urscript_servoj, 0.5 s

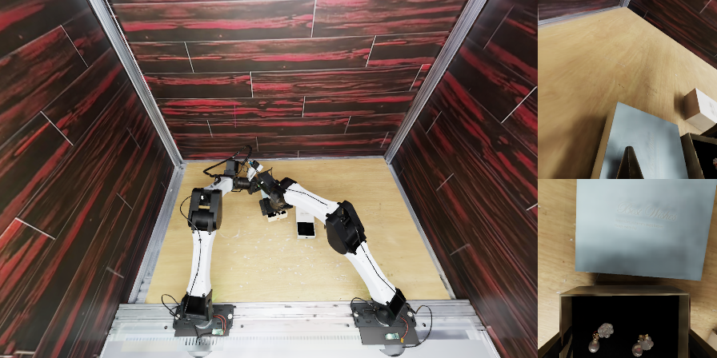R joints 43 141 124 -56 8 26, 411 53 40, 30 9 -95, 28 -96 -1, 87. L joints -7 145 108 -18 65 25, 531 92 51, 14 -92 -36, -85 -29 43, 0. Camera -112 61 892, 63 1 -78, -1 -100 -3
servoj([0.7544, 2.4604, 2.1556, -0.9755, 0.1338, 0.4465]) # right
rq_move(18) # right
servoj([-0.1168, 2.5335, 1.8890, -0.3112, 1.1341, 0.4285]) # left
rq_move(255) # left

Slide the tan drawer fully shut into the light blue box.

servoj([0.7519, 2.4930, 2.1701, -0.9745, 0.1526, 0.4619]) # right
rq_move(24) # right
servoj([-0.1217, 2.5523, 1.8648, -0.3197, 1.1210, 0.4354]) # left
